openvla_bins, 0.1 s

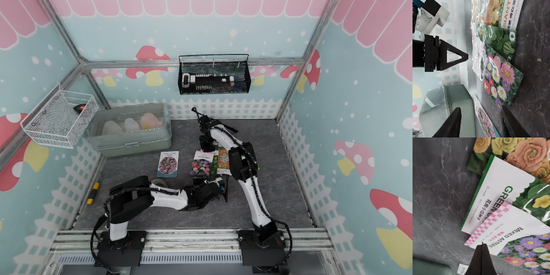R -11 74 1019, -21 53 82, 28 84 -47, 0. L -25 194 888, 3 -44 90, 4 90 44, 46. Camera 889, 0 -62 -78

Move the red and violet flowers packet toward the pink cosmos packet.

128 132 132 128 128 128 0 128 128 129 128 128 128 125
